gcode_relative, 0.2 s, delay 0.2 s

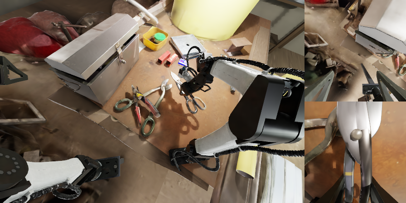R 325 -265 79, 15 12 -98, 36 -93 -6, 47. L 281 387 304, 46 -2 -89, -2 -100 1, 94. Camera 34 15 574, 44 -15 -89, -13 -99 10

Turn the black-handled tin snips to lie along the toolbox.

T1 G91 G1 X-1.2 Y6.0 Z-3.0 A0.0 B0.9 C-8.2 S1.9
